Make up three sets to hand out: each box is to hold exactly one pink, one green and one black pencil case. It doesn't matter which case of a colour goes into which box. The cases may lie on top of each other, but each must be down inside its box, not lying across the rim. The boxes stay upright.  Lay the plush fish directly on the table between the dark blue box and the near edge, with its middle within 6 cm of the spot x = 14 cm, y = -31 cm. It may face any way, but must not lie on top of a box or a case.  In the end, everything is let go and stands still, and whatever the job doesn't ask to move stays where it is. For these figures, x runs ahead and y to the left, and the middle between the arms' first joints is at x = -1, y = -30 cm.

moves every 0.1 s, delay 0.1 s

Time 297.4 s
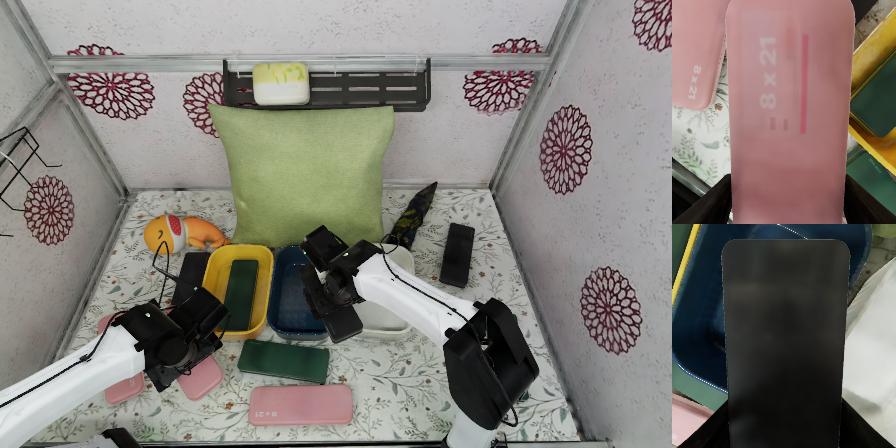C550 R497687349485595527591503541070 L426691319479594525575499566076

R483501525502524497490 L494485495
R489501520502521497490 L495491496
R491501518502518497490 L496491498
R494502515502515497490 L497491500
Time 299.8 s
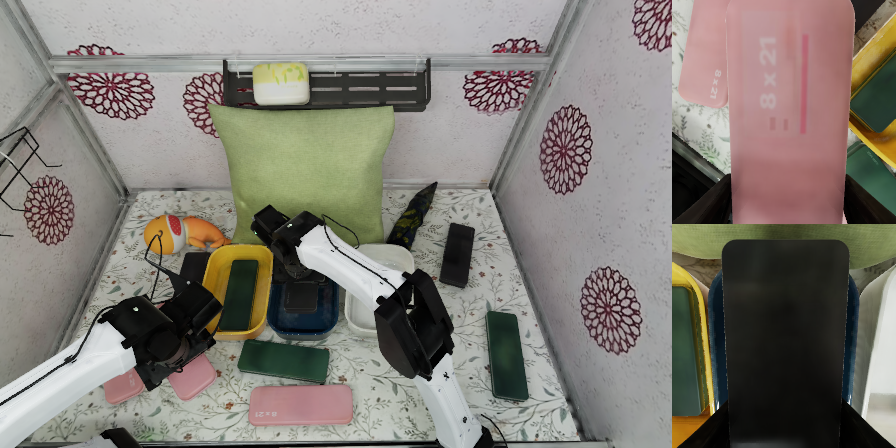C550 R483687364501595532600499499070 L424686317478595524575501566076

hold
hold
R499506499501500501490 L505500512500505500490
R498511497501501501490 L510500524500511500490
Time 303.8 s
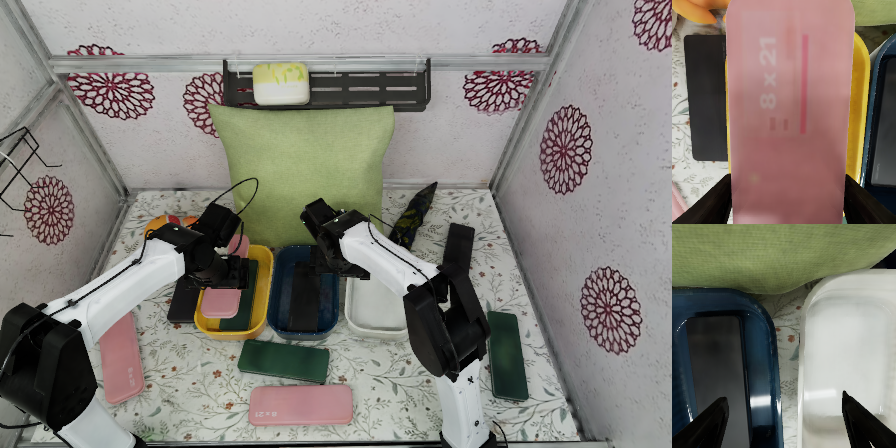C550 R508691373505594533600498492086 L440686360497595531600503501076

R542479506500500502500 L506502503
R541480506500500502500 L503500502
R541482505500500502500
R541484505500500502500
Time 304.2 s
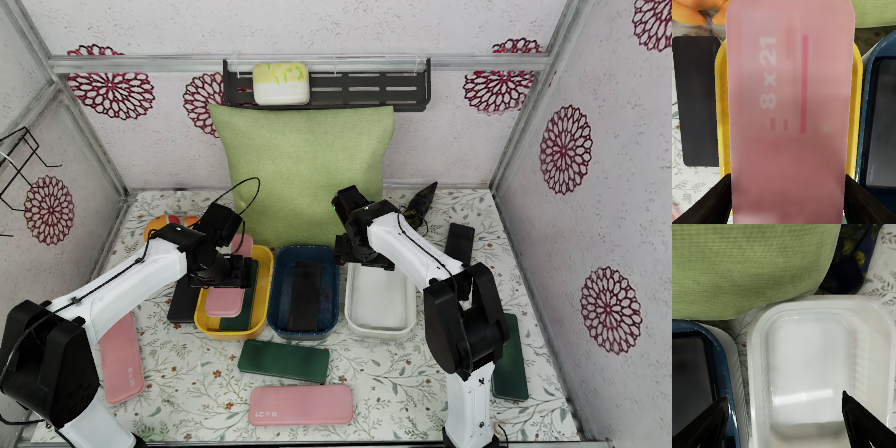C550 R522688377506594533599498487086 L441686361499595532600501500076

R542486504500500502500
R541486505501500503500
R540487506501500503500
R539487507502500503500
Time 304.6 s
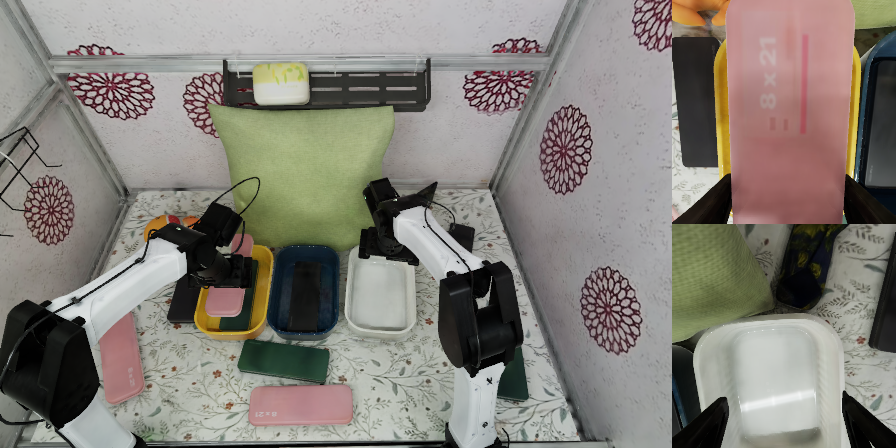C550 R536689381508595531598497482086 L441686361500595532600500500076

R538489508503500503500
R537491509503500503500
R537494509502500503500
R537496510502500503500
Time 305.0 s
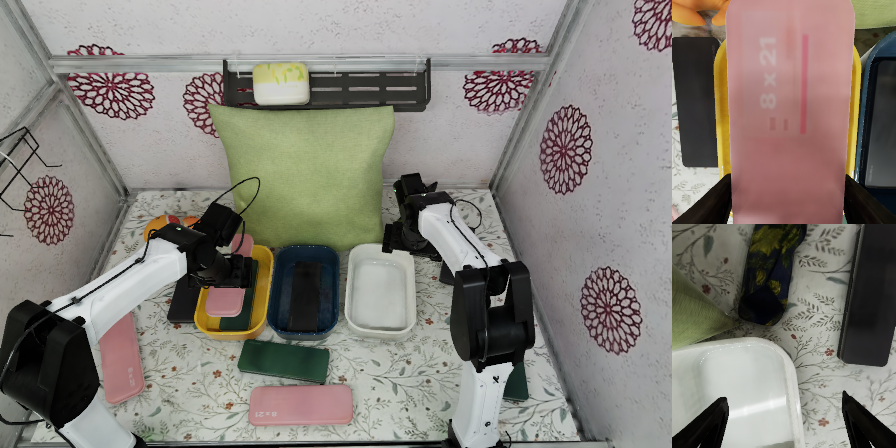C550 R548689384509595531598497478086 L441686361500595532600500500076

R537500511502500503500
R537503512501500503500
R536506513501500502500
R536506514501500502500
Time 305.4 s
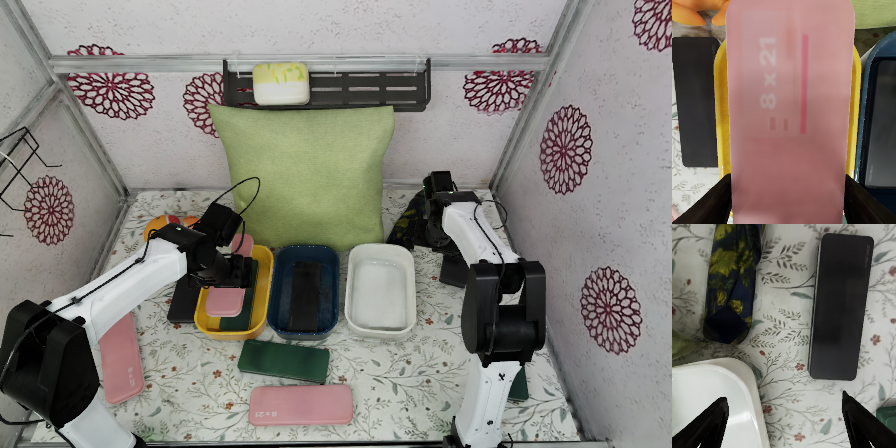C550 R562691386511595531597498474086 L441686361500595532600500500076

R533504515502500502500
R531503516503500503500
R525504514503499503500
R520505512503499503500
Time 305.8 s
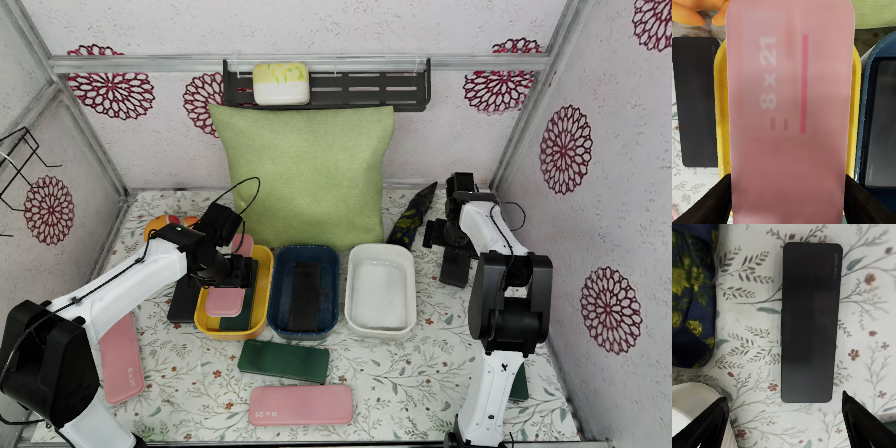C550 R575696390512595530595498470086 L441686361500595532600500500076

R515505510503499502500
R511504509503499502500
R509503508503499502500
R507504506502499502500
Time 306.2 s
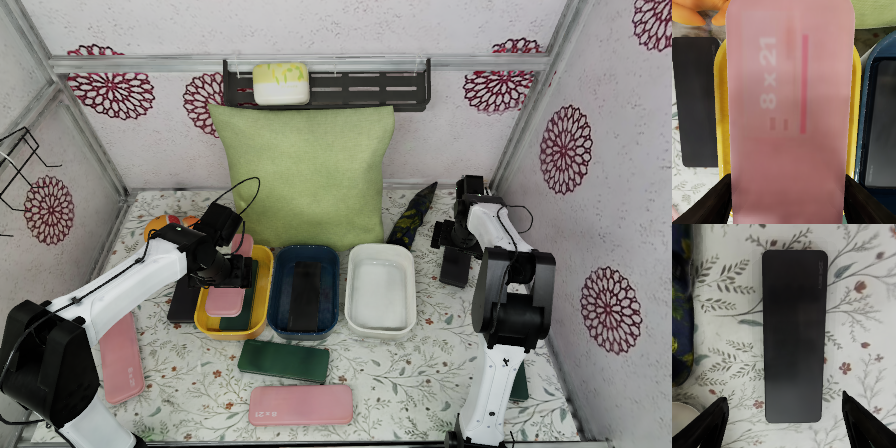C550 R579699392512594530595498468086 L441686361499595532600501500076

R506505505502499503500
R504506503501499503500
R503507502501499503500
R502508500
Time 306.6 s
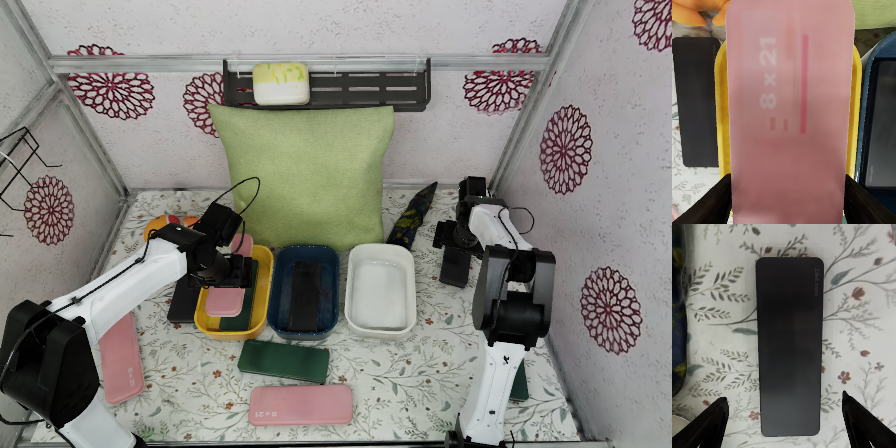C550 R580700393513594531595498468086 L441686361499595532600501500076

R501509499
R501510499
R501507499
R501505499
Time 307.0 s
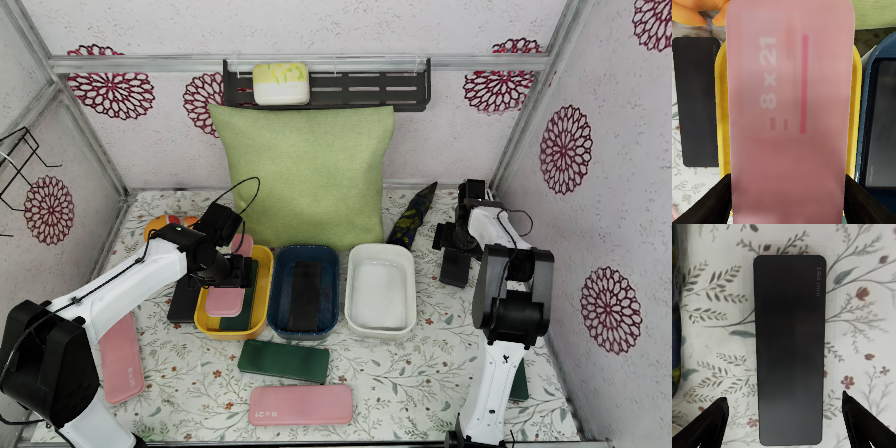C550 R581703394513594532595498468086 L441686361499595532600501500076

R501502498
R501501498
R501502497
R501501497
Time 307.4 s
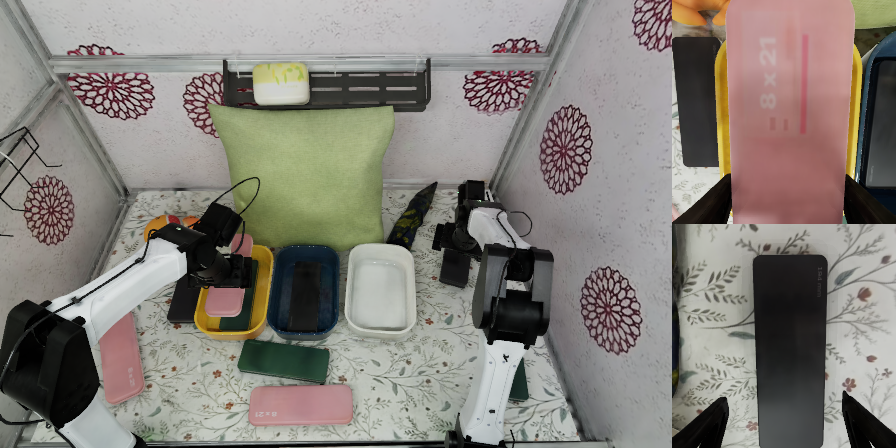C550 R581703394512594532595499468086 L441686361499595532600501500076

R501501498
hold
hold
hold
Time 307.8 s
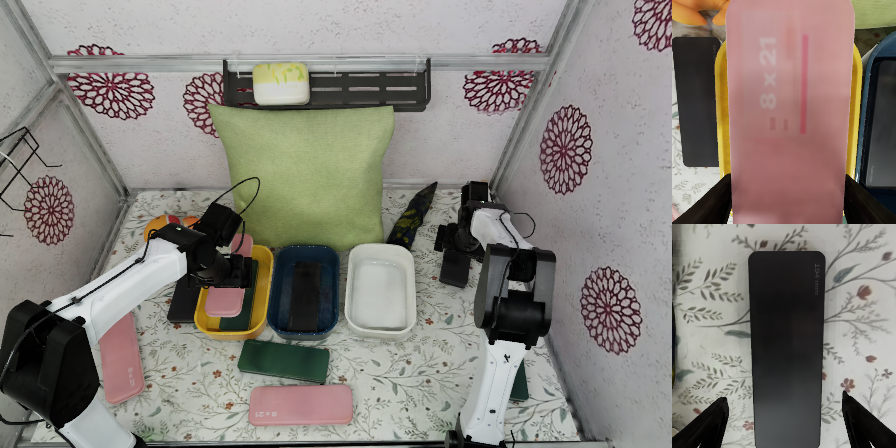C550 R581704393511594532595500468086 L441686361499595532600501500076

hold
hold
hold
L500505498
L500510497
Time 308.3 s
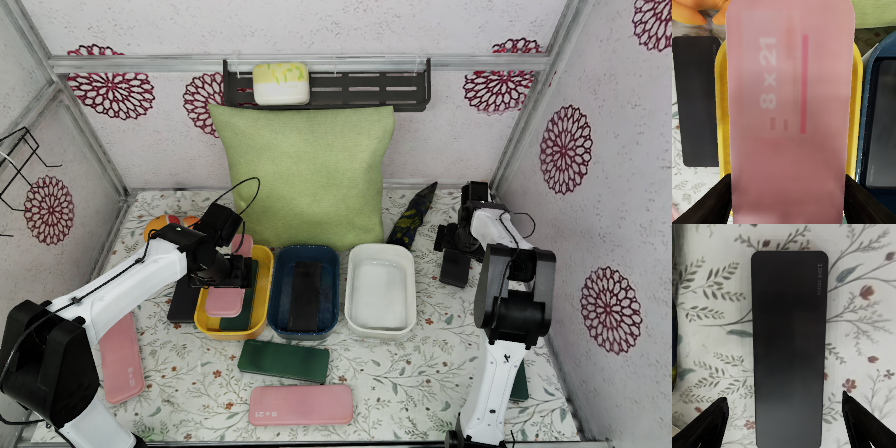C550 R581704393510594532595500469086 L441687361499595531600501500076

L500517499
L501519503
L503519506503500498490
L504521508504500498490
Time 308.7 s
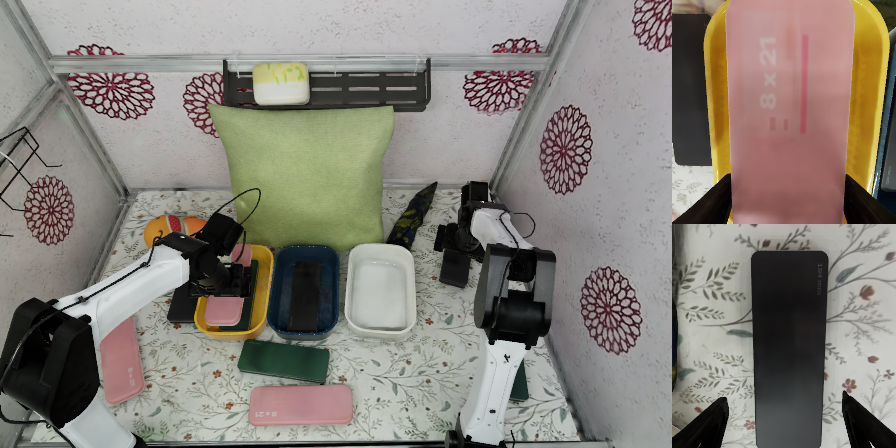C550 R581704393510594532595500469086 L440694358498596528600502500076

L504521509504500498490
L504521509504500498490
L504520509504500498490
L504524508503500498490
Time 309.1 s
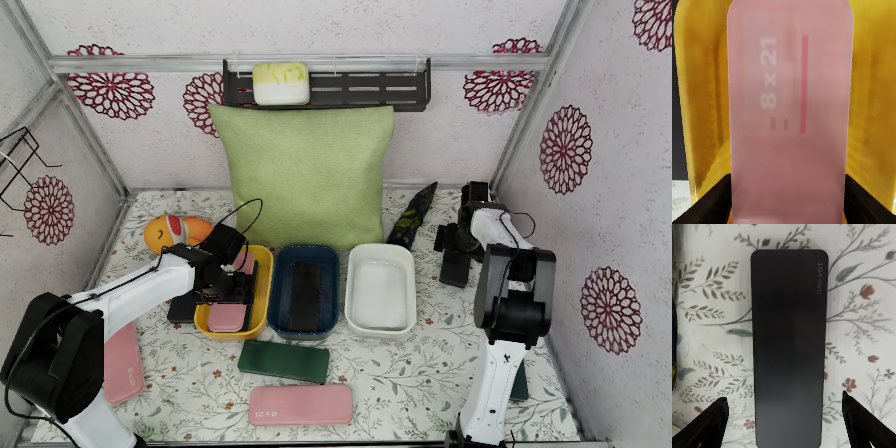C550 R581704393510594532595500469086 L440702359498596530600502500076

L504522506503500498490
L504518507503500498490
L504512507503500498490
L503512505
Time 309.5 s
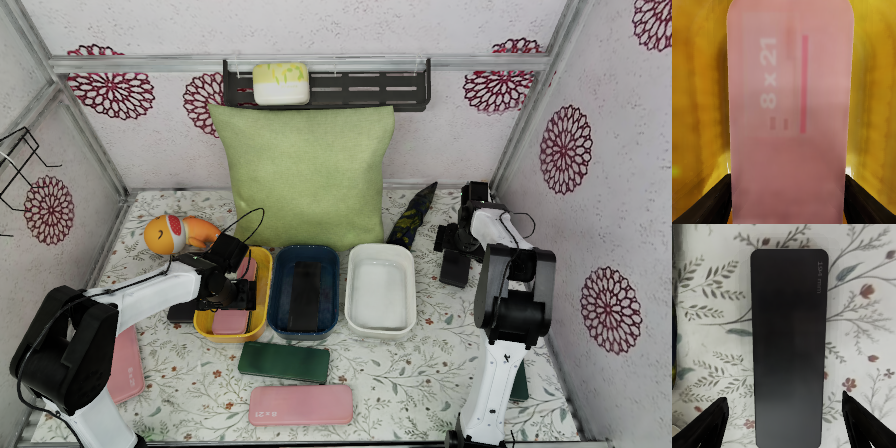C550 R581704393510594532595500469086 L440708360499595531600501501076

L502511501
L501509499
L501507497498501500514
L501505497498501500511
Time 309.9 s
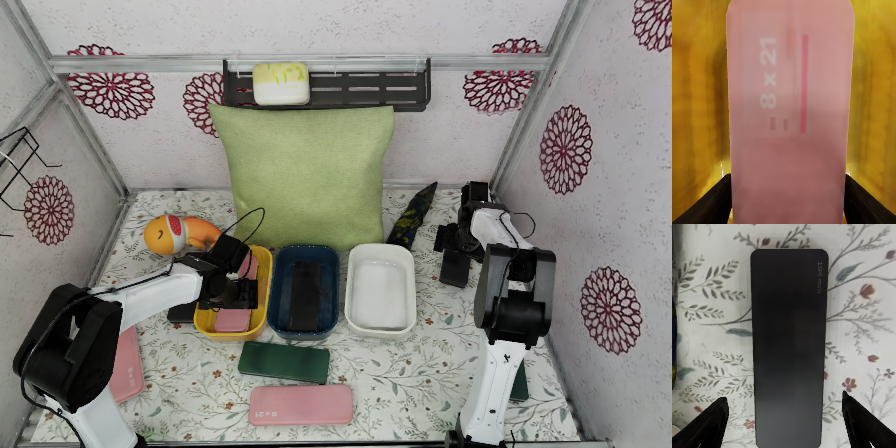C550 R581704393510594532595500469086 L440708361499594533600501501076

L501504496498501500510
L501501497
L501494498
L501488498
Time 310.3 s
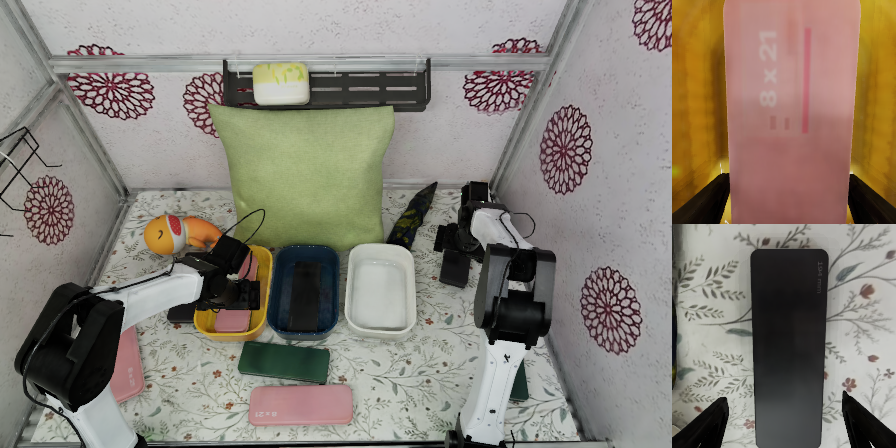C550 R581704393510594532595500469086 L440709360498595532600501501086

L501471499
L502454502
L498443502503498498500
L491441497503496497500
